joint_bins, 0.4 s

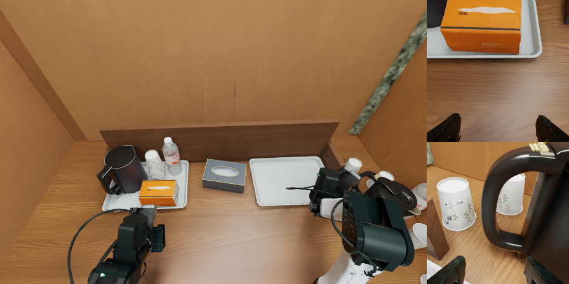R joints -15 105 40 37 46 17, 366 -480 116, 39 -87 -31, -90 -43 6, 42. L joints -10 33 28 -41 -8 -7, 216 233 153, 71 1 -70, 1 -100 0, 54. Camera -43 31 820, 69 0 -73, -2 -100 -2

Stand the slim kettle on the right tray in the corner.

123 135 134 133 121 125 119 128 128 128 128 128 128 158
